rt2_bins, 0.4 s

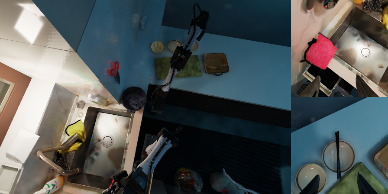R -169 -700 183, -20 -45 -87, -90 43 -1, 59. L 147 380 259, 47 33 -82, 59 -81 1, 57. Camera 55 106 1088, 6 -26 -96, -98 -21 0

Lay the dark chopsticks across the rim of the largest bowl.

1 128 128 128 128 128 128 90 128 128 128 128 128 128 94
